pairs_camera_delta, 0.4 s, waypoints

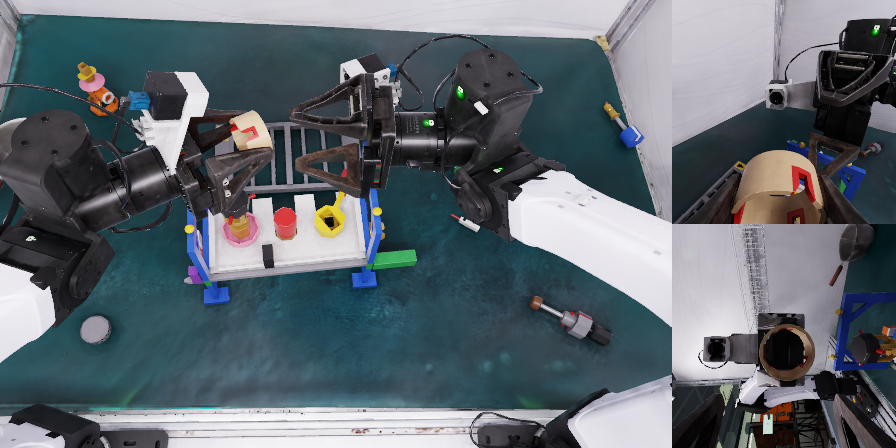R -33 -89 530, -100 1 -2, -2 49 87, 82. L -94 -93 539, 85 -43 32, 53 76 -39, 51. Camera 724, 5 -44 -90

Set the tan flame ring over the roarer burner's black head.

R: position x=-5 y=-11 z=-10 rotation rx=+3.5 ry=-1.6 rz=+1.5 grip=+1 | L: position x=+3 y=-3 z=-20 rotation rx=+3.1 ry=+2.3 rz=+0.0 grip=-40
